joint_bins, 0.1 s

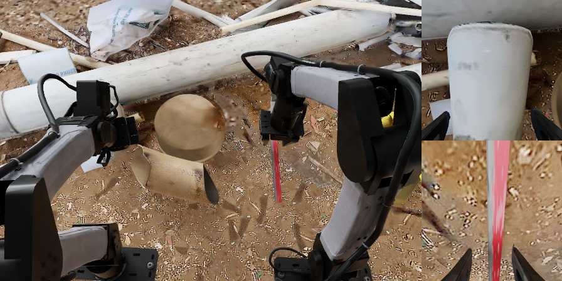R joints 15 105 68 -52 1 15, 318 -138 27, 3 1 -100, 1 -100 -1, 43. L joints 5 69 33 -22 -7 -11, 285 274 64, 53 18 -83, 32 -95 0, 92. Camera -125 2 699, 54 3 -84, 6 -100 0

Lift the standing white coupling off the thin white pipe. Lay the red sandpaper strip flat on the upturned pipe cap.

128 129 126 131 128 128 116 129 130 127 130 128 129 255
